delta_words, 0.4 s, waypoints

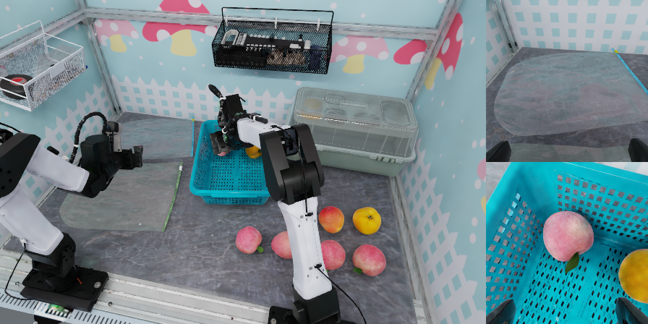R -47 631 754, -21 76 62, 95 0 32, 83. L -378 625 724, 4 31 95, 100 1 -4, 94. Camera 744, 0 69 73, 100 0 0

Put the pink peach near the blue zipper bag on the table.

R left 5 down 17 away 32 ccw 3 open 2 L tipaway 0
